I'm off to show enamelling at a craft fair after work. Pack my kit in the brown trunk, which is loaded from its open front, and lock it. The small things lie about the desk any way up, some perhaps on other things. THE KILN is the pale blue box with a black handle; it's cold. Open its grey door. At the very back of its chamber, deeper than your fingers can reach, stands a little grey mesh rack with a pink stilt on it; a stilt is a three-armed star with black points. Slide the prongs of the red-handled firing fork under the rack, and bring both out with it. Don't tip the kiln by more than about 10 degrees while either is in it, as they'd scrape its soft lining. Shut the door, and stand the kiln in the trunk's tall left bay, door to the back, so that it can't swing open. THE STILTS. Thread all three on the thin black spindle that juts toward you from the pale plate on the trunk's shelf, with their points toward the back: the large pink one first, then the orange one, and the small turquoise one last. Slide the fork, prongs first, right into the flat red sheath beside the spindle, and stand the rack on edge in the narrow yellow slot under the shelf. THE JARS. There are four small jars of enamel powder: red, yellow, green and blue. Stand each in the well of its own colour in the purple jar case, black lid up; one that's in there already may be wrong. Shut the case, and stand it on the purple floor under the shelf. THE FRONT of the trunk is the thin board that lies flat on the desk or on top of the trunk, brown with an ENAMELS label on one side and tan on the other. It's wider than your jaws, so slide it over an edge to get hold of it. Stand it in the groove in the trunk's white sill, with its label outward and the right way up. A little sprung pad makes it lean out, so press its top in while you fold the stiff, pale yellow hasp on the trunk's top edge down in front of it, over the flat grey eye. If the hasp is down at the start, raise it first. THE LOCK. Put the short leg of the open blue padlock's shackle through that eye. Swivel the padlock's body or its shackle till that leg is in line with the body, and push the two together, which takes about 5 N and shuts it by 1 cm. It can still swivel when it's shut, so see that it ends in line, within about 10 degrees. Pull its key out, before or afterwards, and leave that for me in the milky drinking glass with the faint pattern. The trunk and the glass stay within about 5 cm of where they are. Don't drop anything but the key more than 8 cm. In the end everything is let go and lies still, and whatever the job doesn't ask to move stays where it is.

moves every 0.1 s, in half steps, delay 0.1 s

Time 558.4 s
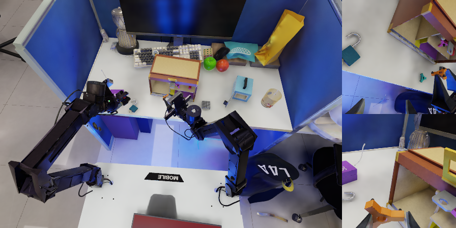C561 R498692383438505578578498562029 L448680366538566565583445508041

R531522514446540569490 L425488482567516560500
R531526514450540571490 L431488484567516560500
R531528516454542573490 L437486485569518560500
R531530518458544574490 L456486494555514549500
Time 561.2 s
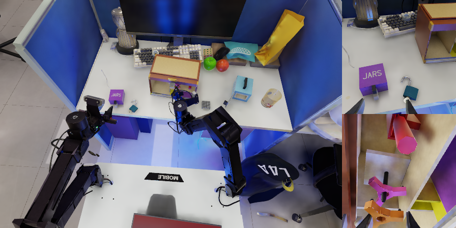C561 R512702402495515599524596487029 L432677361524533591597500475041

R502496502
R500494506
R503496510
R503498514
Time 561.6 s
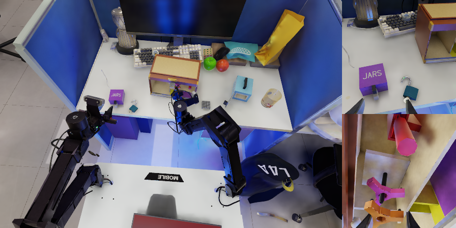C561 R512702402496514599526596487029 L432677361524533591597500475041

R503498516
R501498514
R501502514
R503504514
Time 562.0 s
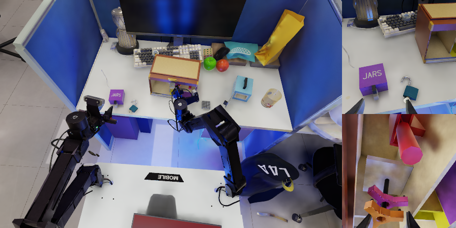C561 R513701405496513599525596488029 L432677361524533591597500475041

R503502516
R501502512
R501502512
R501502512
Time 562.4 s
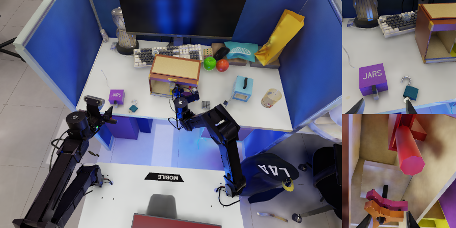C561 R513702407496514599525596488029 L432677361524533591597500475041

R500500508500500500515
R500500504500500500515
R498500502500500500510
hold
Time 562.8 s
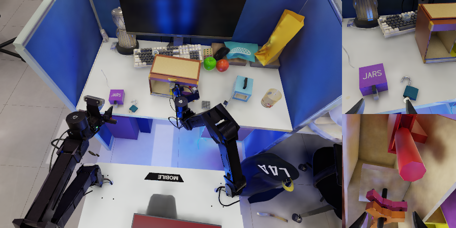C561 R513702408496513599525596488040 L432677361524533591597500475041

hold
R500500500
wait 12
R501498478
R502496458
R505496446495494480500
R505490446492488464500
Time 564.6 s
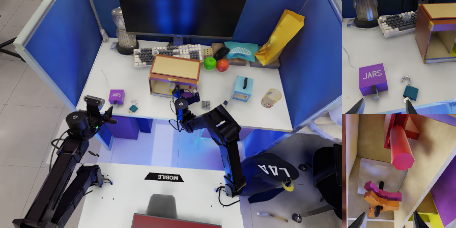C561 R514703402495516599529595486042 L432677361524533591597500475041

R506494462487476443500
R504508472480468427500
R507520476478460419500
R511524473478458419500
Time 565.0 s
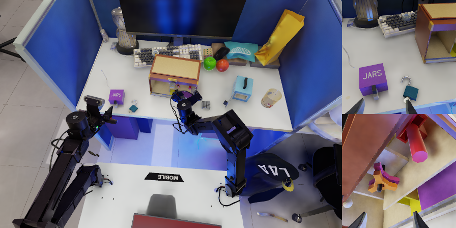C561 R515702396486530594566574486042 L432677361524533591597500475041

R512526469478452423500
R512526467476448425500
R512524467478442429500
R510524463478438433500
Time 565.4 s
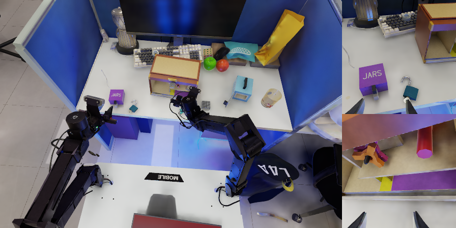C561 R517707390477553582594535504042 L432677361524533591597500475041

R512526461479432439500
R514524461479428445500
R514524459479422451500
R512524457482418457500
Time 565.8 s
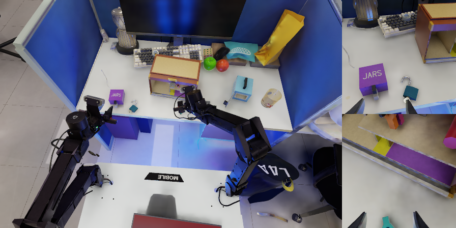C561 R520711384467573560590506543042 L432677361524533591597500475041

R512524457482414467496
R512528457480412473500
R508520464485428485500
R502514472490442493500
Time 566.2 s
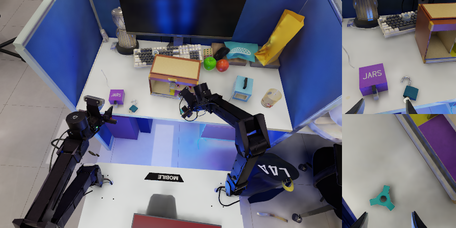C561 R523714378457585532559499581039 L432677361524533591597500475041

R497506482494466498500
R497504488496484500500
R496500492
R496500496
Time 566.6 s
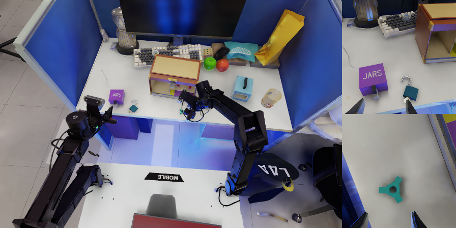C561 R524715376455586524548500588039 L432677361524533591597500475041

R496502496
R496502496
R498502496
hold
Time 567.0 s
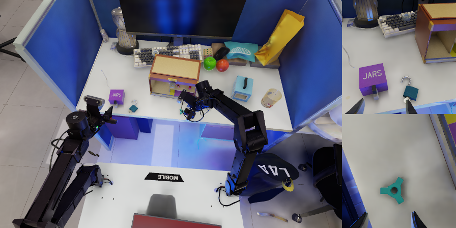C561 R523715376454586523547501588039 L432677361524533591597500475041

hold
hold
R490520505
R481540511
R475546515
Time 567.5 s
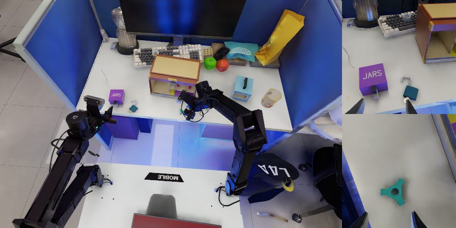C561 R522719376454586522546502589039 L432677361524533591597500475041

R477542517
R485526515
R493514510504504500500
R496502508504504500500
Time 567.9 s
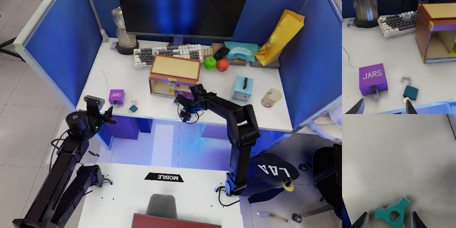C561 R518725378453585522546502589039 L432677361524533591597500475041

R500502506
R502500504502502498495
R502500504502502498495
R500502504
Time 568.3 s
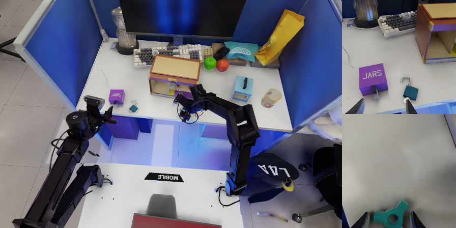C561 R518725378453585523546502589035 L432677361524533591597500475041

R500500504
hold
hold
R500500502502500500481
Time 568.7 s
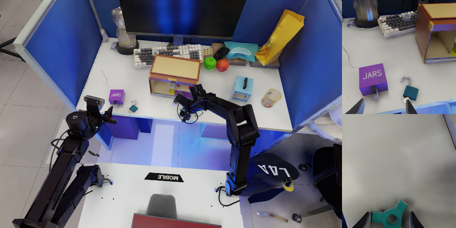C561 R518725378454586523547501588035 L432677361524533591597500475041

R500500502502500500481
R500500500500500500490
R502500498500500500490
R502500498500500500490
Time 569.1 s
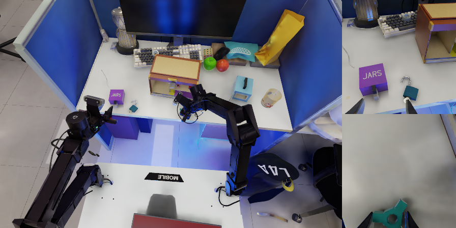C561 R518725379454585524547501588027 L432677361524533591597500475041

hold
hold
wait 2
R500486498
R500470498
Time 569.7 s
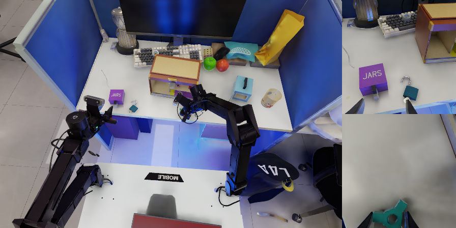C561 R519725378454586523547501588027 L432677361524533591597500475041

R498458506516498495490
R495456514532496490490
R487462523551492485490
R484464533567488480490
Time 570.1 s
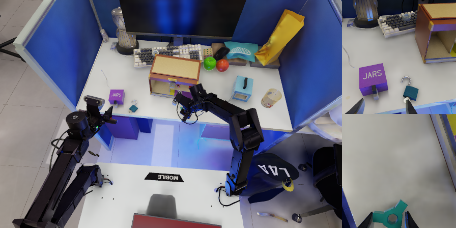C561 R518719378459584535545485588027 L432677361524533591597500475041

R480454545579486478490
R479446551585488475490
R477440553589488475490
R477436553589488475490
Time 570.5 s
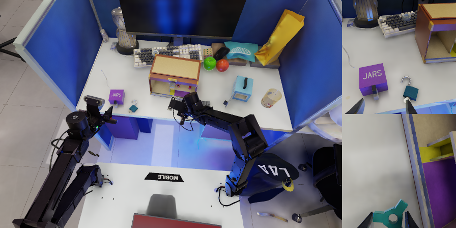C561 R515714384466565568529439573027 L432677361524533591597500475041

R479434551587488477490
R478440545585488477490
R482446537575490480490
R486446531569492482490
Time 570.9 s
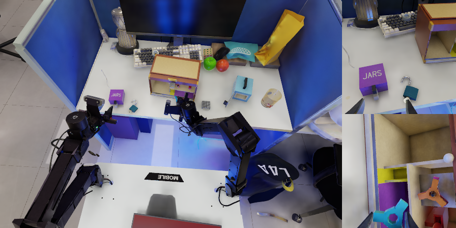C561 R511708392466532589511408537027 L432677361524533591597500475041

R491454525555494487490
R495464520545494489490
R501474522528496494490
R503480526516498499490
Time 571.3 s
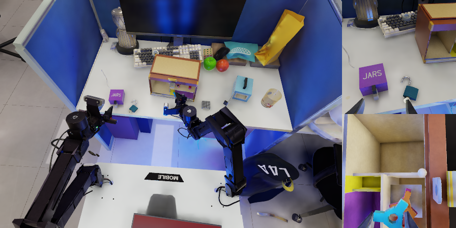C561 R511704396464511593502401513027 L432677361524533591597500475041

R502482528508500504490
R501488526506500504490
R501492522
R501494516
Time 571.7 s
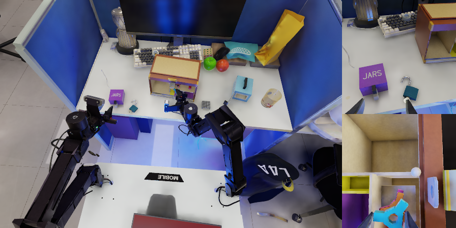C561 R511703400464508593503401510027 L432677361524533591597500475041

R501494510
R500494506
R498494504
R498494504
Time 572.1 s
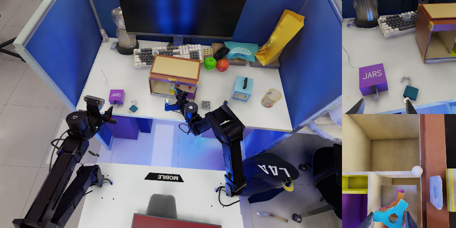C561 R511703401464509593503401510027 L432677361524533591597500475041

R498494504
R498494502
R500492502
R500494500
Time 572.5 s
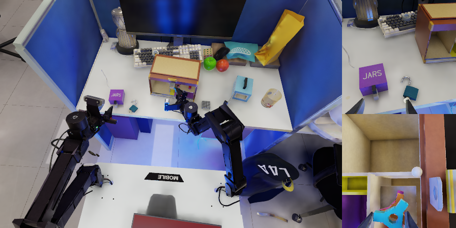C561 R511703401464508593503400509027 L432677361524533591597500475041

hold
hold
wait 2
R502500502495498490490
R504498502489496483490
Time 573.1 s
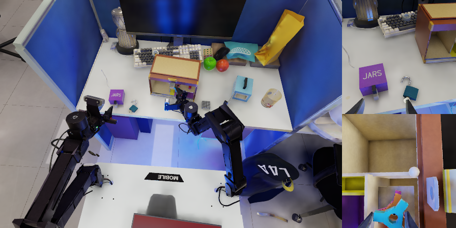C561 R511703401464508593502400510027 L432677361524533591597500475041

R504498502491498486490
R502502500496498494490
R500506500
R500504500
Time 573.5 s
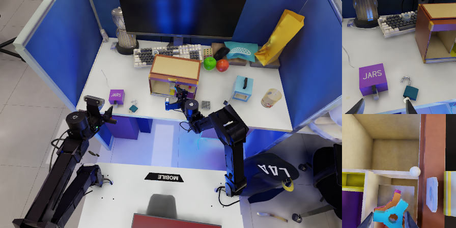C561 R512702402463513592497401512027 L432677361524533591597500475041

R500504502
R502504506
R503502512
R503504514
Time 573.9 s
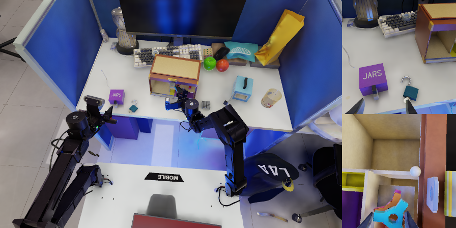C561 R512701403463513592497401512027 L432677361524533591597500475041

R503508514
R501508512
R503506512
R501506512
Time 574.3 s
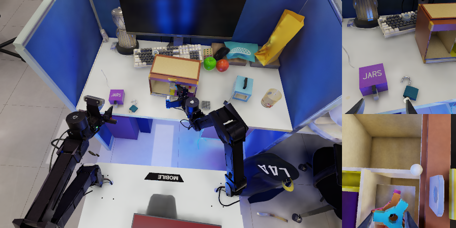C561 R513702405463513592497401513027 L432677361524533591597500475041

R503506514
R503504516
R503502512
R501502510
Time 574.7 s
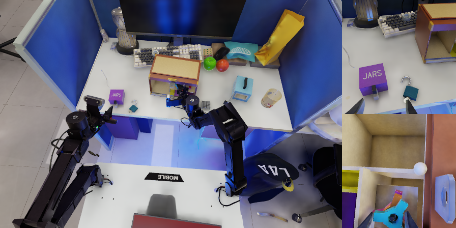C561 R513703408463514592496401513027 L432677361524533591597500475041

R503502512
R500502508500500500514
R500502504500500500514
R500500502500500500510
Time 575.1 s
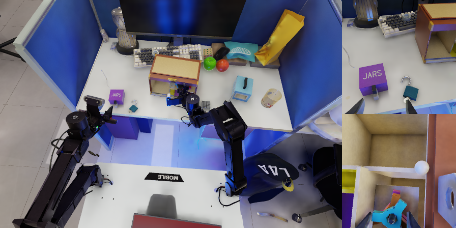C561 R513704409463515592496401514036 L432677361524533591597500475041

R500494502
R500496502
R500496502
R500496502
R500496502
R500496502
R500500500
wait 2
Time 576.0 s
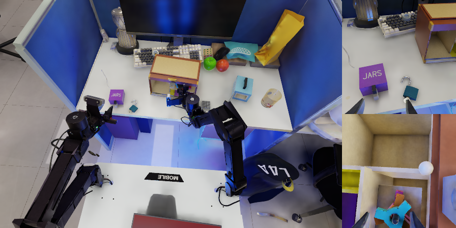C561 R513704409463514592496401514036 L432677361524533591597500475041

hold
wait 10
R507498482
R514494463
R525496451491510511500
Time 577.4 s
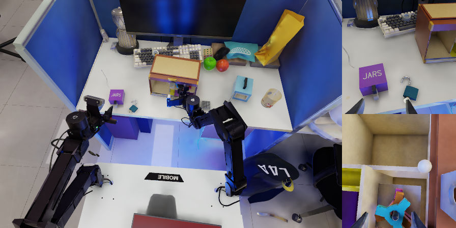C561 R515703406463514592496401514039 L432677361524533591597500475041

R531496448485520525500
R540508458474534543500
R549520471467544554500
R561528477461550560506
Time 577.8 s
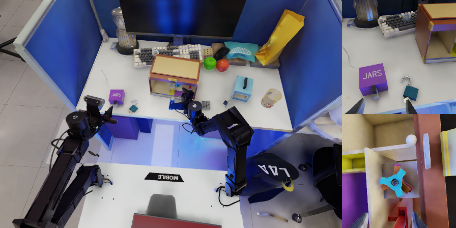C561 R521702398476518595522405524039 L432677361524533591597500475041

R565536472459550562506
R568540470459550562507
R570540468459552560505
R572540468459552560506
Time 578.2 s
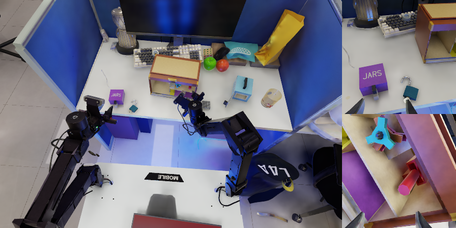C561 R532706394496535593564429530048 L432677361524533591597500475041

R570540466461552560500
R568540466461552560506
R564538466459550560500
R558536467459550562500
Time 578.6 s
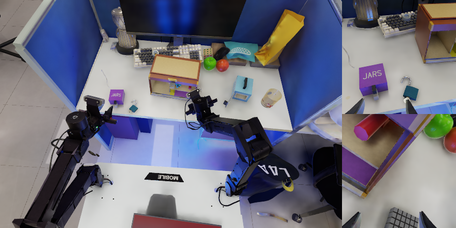C561 R545711390507556582592465516055 L432677361524533591597500475041

R552534467459550562500
R533528472467540548500
R519522477474530535500
R505516482485516519500
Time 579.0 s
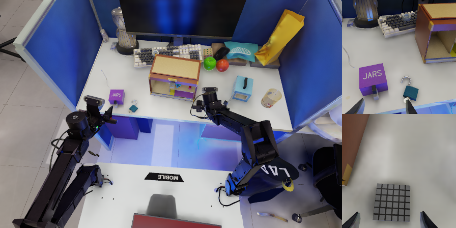C561 R552714387506573569600498494055 L432677361524533591597500475041

R503512486490508507500
R501510490494502500500
R501508490
R501508490
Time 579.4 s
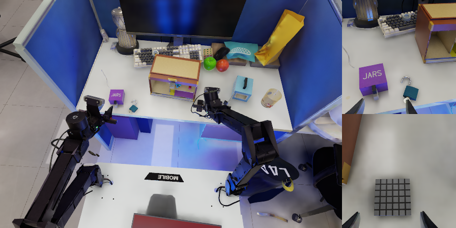C561 R552714386505574567600501491055 L432677361524533591597500475041

R501508490
R502506492
R502504494
R502504496
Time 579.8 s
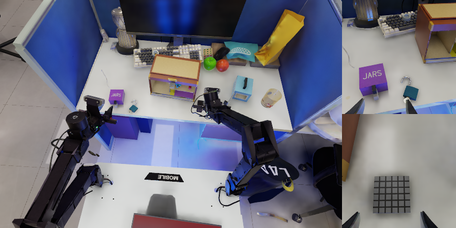C561 R553715385506575566600501491055 L432677361524533591597500475041

hold
hold
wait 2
R501516516
R504532530
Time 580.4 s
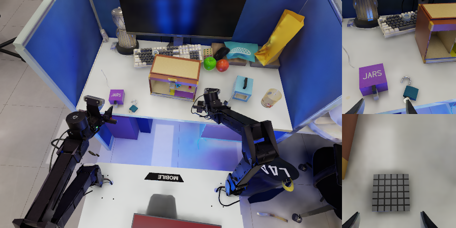C561 R553716385506576565600501491055 L432677361524533591597500475041

R502540538
R502536540
R500522530
R501510518
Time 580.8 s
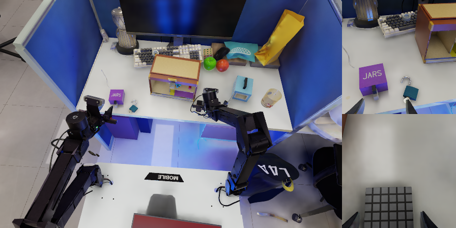C561 R553723391506576565599501490055 L432677361524533591597500475041

R499500510
R498500508
R498500506
R498500506
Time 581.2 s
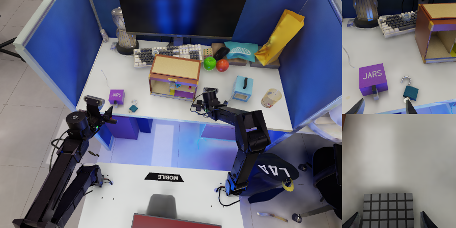C561 R553723392506576565599501490055 L432677361524533591597500475041

R500500504
hold
hold
R500502502500500502480
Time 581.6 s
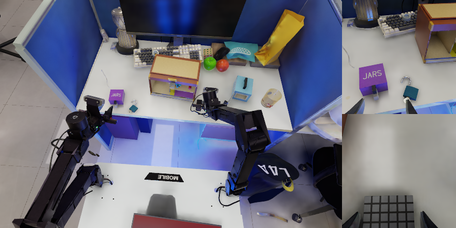C561 R553723392506575565600501490055 L432677361524533591597500475041

R500502500500500502480
R500500500500500500488
R500500500500500500489
R500500500500500500489
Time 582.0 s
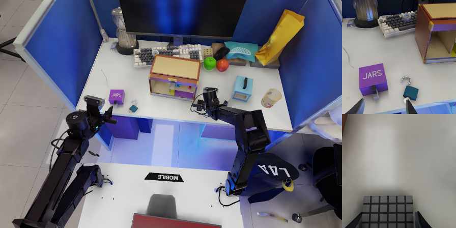C561 R553724392505575565600501490046 L432677361524533591597500475041

R500500500500500500489
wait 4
R500478498 L521508509494514496500
R500458498 L543514520488528493500
R469452480514470501490 L580524534483542489490
R440462459526440501490 L607530546483550487490
R408468459534422498490 L619534550483552487486
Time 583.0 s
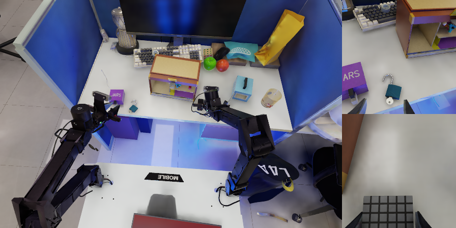C561 R549718387494571570600502506046 L445684367546543578588489454032

R390460474544420496490 L619530550485550487490
R383456482550422493490 L619528550485552487486
R383456486554424493490 L617530550483554485490
R381456490560426491490 L590522533485546487494
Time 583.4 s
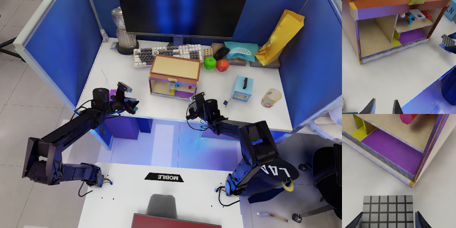C561 R529712383459552575584491553046 L468691379572547552567474430015

R383458488562430491490 L561512517487538491500
R385456490566434490490 L530504502494522494500
R389456492568436490490 L512504491496510498500
R394456498572440490490 L503502490
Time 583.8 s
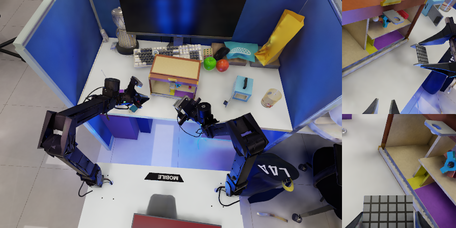C561 R508707381430528566554461574046 L475693382580545539555469423013

R398458500576442492490 L502502492
R410462505578446492490 L502500494
R420466510578448494490 L502500494
R449474513564460495490 L502500494
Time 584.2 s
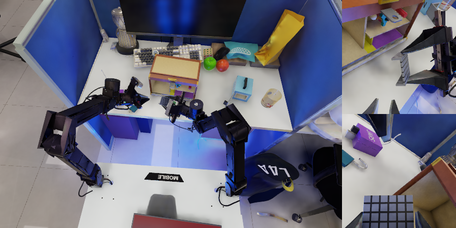C561 R490701384411506545526426562046 L475693381581546537554468422013

R473484512548472497490
R490490507526486499490
R498494500510494499490
R500496498
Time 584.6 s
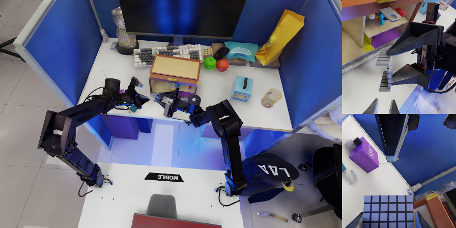C561 R487700386406499534519414548046 L476693381581546537554468422013

hold
hold
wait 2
L519508509500502498500
L539518516
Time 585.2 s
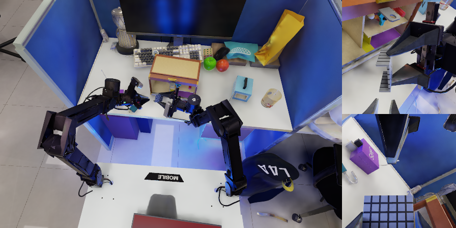C561 R487700386406499534518414548046 L477693381581546536553468422013

L547522523
L544520528
L527512525
L515506517
